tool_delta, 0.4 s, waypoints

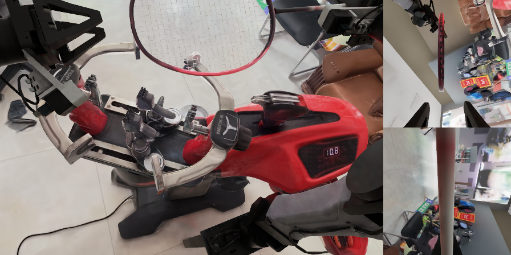R 353 235 452, -38 22 90, -10 -97 20, 5. L -104 253 293, 92 -4 39, -13 90 41, 46. Camera 1479, 15 87 47, 99 -17 0

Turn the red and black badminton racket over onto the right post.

R531483473501501500495 L500497455493487503501
